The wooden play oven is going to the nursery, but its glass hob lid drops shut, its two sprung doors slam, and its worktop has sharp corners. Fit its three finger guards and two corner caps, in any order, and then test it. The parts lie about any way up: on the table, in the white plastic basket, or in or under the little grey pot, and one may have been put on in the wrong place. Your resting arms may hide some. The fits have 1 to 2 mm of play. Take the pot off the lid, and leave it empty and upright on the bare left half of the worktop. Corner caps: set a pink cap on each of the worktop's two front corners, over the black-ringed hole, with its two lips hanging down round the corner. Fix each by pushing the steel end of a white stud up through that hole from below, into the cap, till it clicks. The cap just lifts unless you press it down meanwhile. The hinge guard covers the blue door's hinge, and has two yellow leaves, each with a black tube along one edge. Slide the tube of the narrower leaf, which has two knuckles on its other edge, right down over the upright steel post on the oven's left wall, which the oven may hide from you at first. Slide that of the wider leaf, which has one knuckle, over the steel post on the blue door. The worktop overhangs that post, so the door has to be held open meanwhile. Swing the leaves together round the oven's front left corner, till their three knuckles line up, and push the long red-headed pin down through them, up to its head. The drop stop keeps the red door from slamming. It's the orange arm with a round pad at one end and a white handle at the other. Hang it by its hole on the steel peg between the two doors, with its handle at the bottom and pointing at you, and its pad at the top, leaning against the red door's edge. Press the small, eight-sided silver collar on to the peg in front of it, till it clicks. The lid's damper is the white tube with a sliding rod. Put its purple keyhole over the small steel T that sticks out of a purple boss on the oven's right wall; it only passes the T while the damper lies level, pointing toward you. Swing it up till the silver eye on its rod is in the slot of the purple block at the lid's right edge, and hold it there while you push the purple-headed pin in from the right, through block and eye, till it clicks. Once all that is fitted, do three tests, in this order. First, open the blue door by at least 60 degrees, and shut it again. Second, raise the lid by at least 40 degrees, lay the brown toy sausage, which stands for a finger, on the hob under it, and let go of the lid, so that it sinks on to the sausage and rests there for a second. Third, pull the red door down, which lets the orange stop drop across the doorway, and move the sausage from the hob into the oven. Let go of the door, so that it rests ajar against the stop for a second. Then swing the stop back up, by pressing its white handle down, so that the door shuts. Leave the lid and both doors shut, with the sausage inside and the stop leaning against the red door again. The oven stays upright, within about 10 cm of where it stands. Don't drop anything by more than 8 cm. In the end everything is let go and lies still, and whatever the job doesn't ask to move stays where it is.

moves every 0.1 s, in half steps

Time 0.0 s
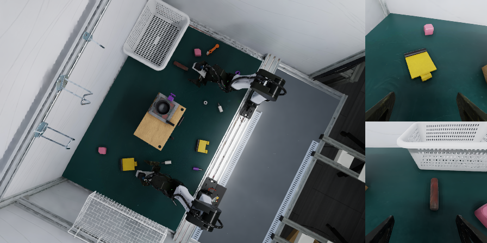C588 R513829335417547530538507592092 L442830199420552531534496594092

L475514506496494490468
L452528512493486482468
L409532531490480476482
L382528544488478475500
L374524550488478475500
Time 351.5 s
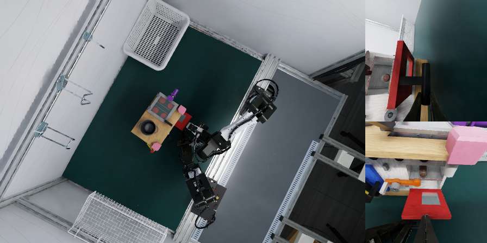C588 R507812260429550550557497582000 L502832254482530594532592477014

R497478494493500504500
R499486496
R500496497
R501504499
R501504499
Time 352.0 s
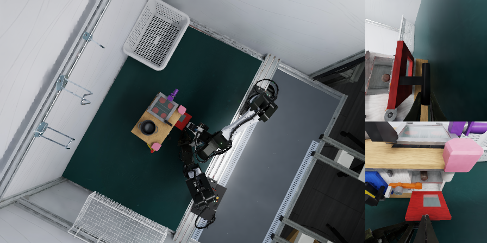C588 R507810259428549550557501582000 L502832254482530594532592477014

R500504497
R500504497
R499504499
hold
hold
hold
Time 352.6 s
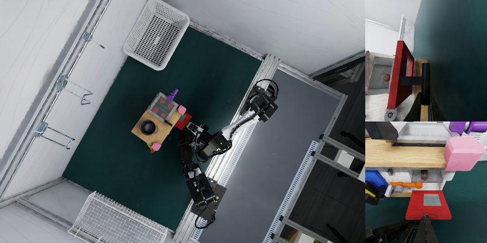C588 R507810259428550549557501582000 L502832254482530594532592477014

hold
R541484498504496496500
R583466497504492493500
R606452514504482493500
R610450542506476494500
R602462579506476494500 L499498501501498501500
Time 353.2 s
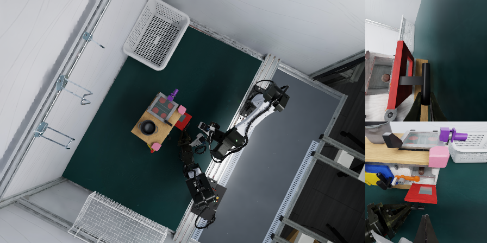C588 R522801260423550540548503588000 L502832254482530594532592477014

R593470590508476494500 L496496501
R560488564507484496500 L496496501501496504500
R529502533507494496500 L496496501501492504500
R504518510510498493500 L500494500500494503500
R502528507510500490500 L503494500496494501500
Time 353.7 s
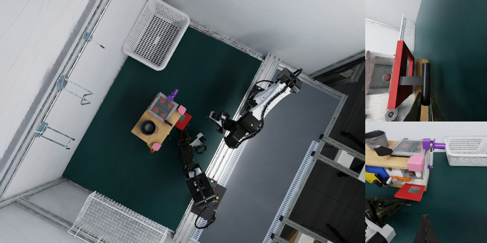C588 R531795269420549534541505591000 L502832254481530594531592477014

R502522507508500491500 L503486500
R502520507507500493500 L503476500
R503520506508500494500 L500470503496500499514
R503518506507500496500 L496468504
R503514506506500497500 L493468507496500499496
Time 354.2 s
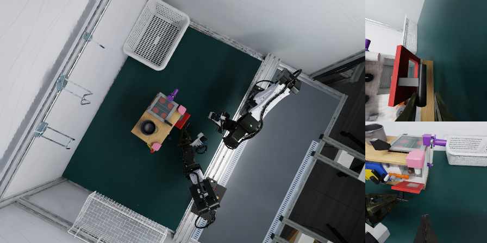C588 R531797269421551534541502591000 L502826255481529594531592478025

R501506504 L489468509496500499495
L489470509494500500495
L485470510
L480470509497498500495
L479472507
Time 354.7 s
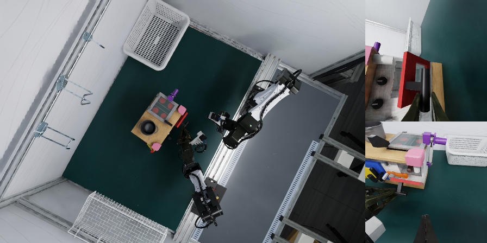C588 R532798270421551535541500591000 L501820257482528594530593478017

L480476506
L480476506497496500500
R497496500 L482478505
R497496500 L486482503500496503500
L489486500
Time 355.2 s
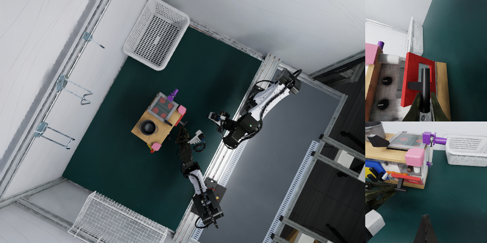C588 R532798270421551535541500591000 L499817258482528594531593478016

L489488500
L489488500499496501516
L489488500500496500516
L489488500500496500510
L490486499
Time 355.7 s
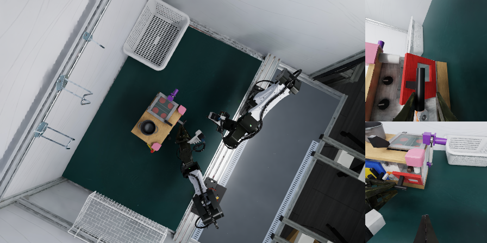C588 R531798270421551535541501591000 L499817258481528594531593478031

L493490499
L496496499
L502500480497500500500
L508500460496500499500
L513494443496500496500
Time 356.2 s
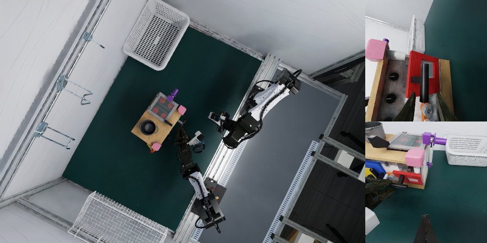C588 R531798270421551535541501591000 L498814256479528594530593479031

L522502435494502492500
L514516436495496473519
L505526438496488455519
L494530425497478434510
L490526415500472419500
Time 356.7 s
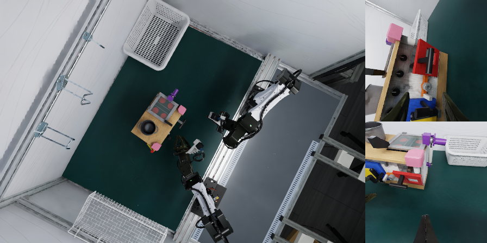C588 R531798270421550535541501591000 L495810243475529593547587486050

L490518410503468414500
L493522410504468409500
L497528411503470408500
L499532412504472407500
L500528414506472408500
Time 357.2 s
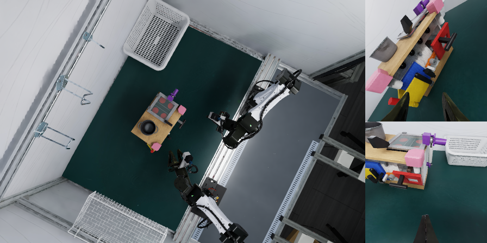C588 R531798270421551535541501591000 L488806225465533588581558510050

L500516419510474409500
L494498425513474415500
L492486428516474418500
L492486436514476428500
L491486444516478437500
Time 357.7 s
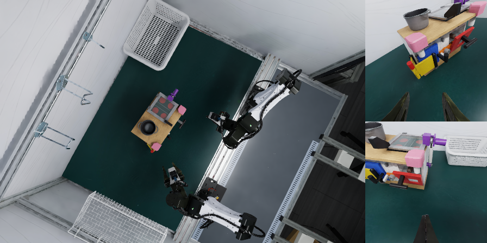C588 R531798270421550535541501591000 L480800207458540581591520537050

L492492462511486455500
L490494473508490469500
L498498490505498480500
L504502499505500489500
L509504506506504491500
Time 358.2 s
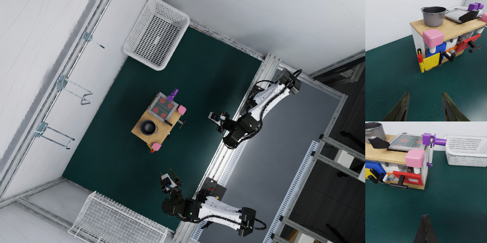C588 R531798270421550535541501591000 L477798201457544579589507545050

L507502507504504493500
L506504506504504493500
L506504506503504494500
L503502506504504496500
L501502504
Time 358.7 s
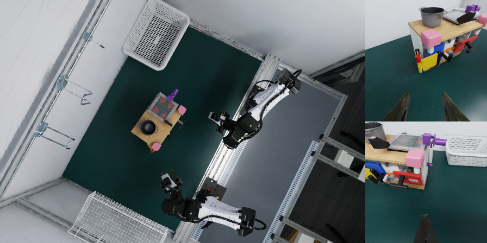C588 R531798270421550535541501591000 L478799202459543580590504544050

hold
hold
hold
hold
hold
R473496474497494509500
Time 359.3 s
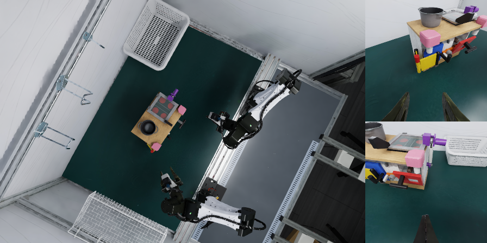C588 R531798269421550535541501591000 L478799202460543581590503543050

R444490449495490517500
R417494428496486524500
R401494418495484528500
R400494422498484531500
R403494428499486533500
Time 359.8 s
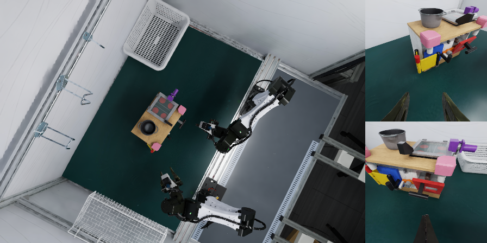C588 R518800259415543530534503594000 L478798202460543581590503543050

R410496435501488534500
R416498443502488532500
R421502452502490532500
R426506459503490531500
R429524464505492524500
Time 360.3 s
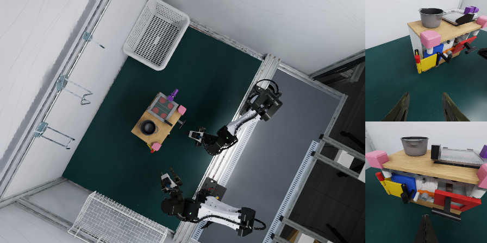C588 R501807249408527527528501596000 L478798202460543581590503543050

R427536469503494517500
R439534474500496511500
R450526480497496506500
R473510482496494504500
R484500485494494503500
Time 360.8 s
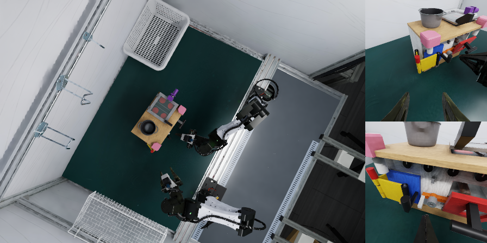C588 R491814247407524530530498595000 L478798202460543581590503543050

R493498485494492503500
R494502486494492503500
R496504487496492501500
R497506486496492501500
R498506490497494500500
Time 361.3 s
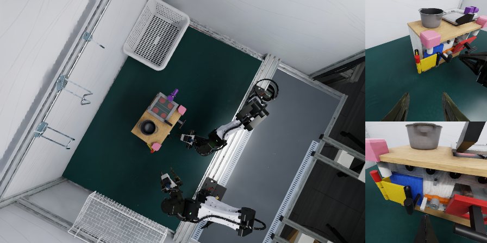C588 R491813246407522528529500596000 L478798202460543581590503543050

R500506492
R501506496
R501506499
R503504500
R501504501
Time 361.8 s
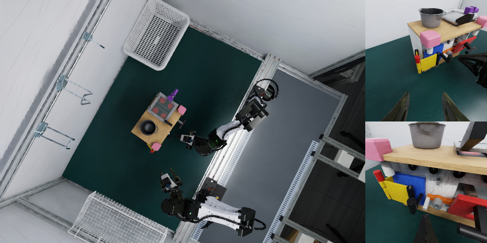C588 R490814245406523526527501596000 L478798202460543581590503543050

R503504503
R503504503
R503504503
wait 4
R477504503500498500500
R455508506499496499500
R437510514
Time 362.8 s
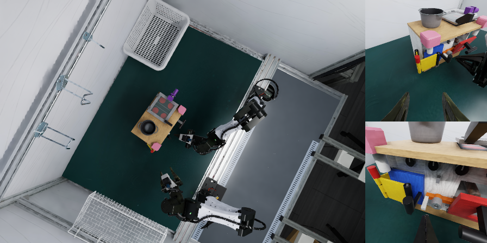C588 R488817247407524526527499596000 L478798202460543581590503543050

R427502515499498501500
R448490505496500504500
R470486496
R486484489496498504500
R488482489496498504500
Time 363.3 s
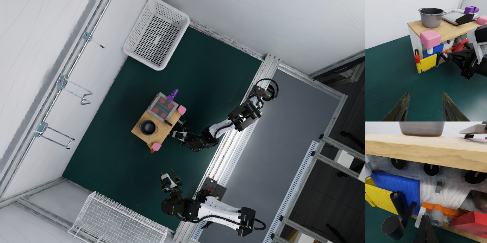C588 R481819250407525528529498596000 L478799202460543581590503543050

R488482486496496504500
R488482486496496504500
R490484487
R493488490
R494490492
R494490492
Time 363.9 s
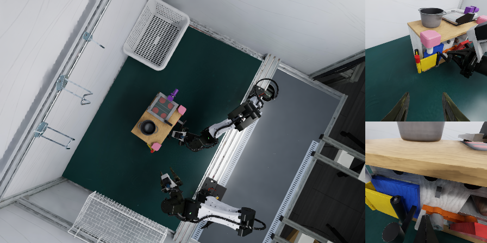C588 R480817250407524528528500596000 L478799202460543581590503543050

R494496492
R500508497499500504500
R504526504
R506536506504504499500
R507538507504504496500
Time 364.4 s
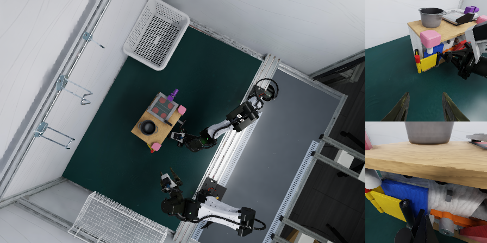C588 R478818248406522525526503597000 L478799202460543581590503543050

R509534506504504496500
R510532507
R511536508504504496500
R514540511504504496500
R516544515506504494500
